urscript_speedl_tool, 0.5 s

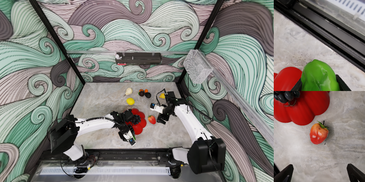R 177 661 311, -26 95 15, 43 -3 90, 93. L -43 736 173, 40 85 -34, -80 14 -59, 50. Camera 799, 0 76 65, 100 0 0

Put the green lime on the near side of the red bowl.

speedl(in_tool([0.000, 0.000, 0.000, 0.00, 0.00, 0.00]), a=5) # right
rq_move(1) # right
speedl(in_tool([-0.017, 0.006, 0.040, -0.03, 0.01, 0.05]), a=5) # left
rq_move(132) # left
